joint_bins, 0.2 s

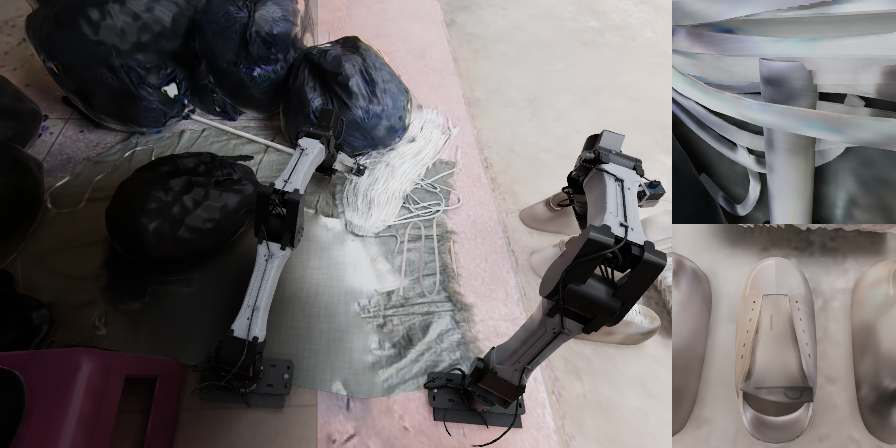R joints -24 109 98 -62 34 58, 346 -508 180, 0 -61 -79, -100 -3 2, 94. L joints -12 160 152 -54 4 98, 617 105 13, 44 -17 -88, -82 33 -47, 16. Camera -110 49 844, 53 3 -85, 8 -100 1

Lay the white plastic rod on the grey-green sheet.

128 128 128 128 128 128 255 128 119 119 123 127 125 0
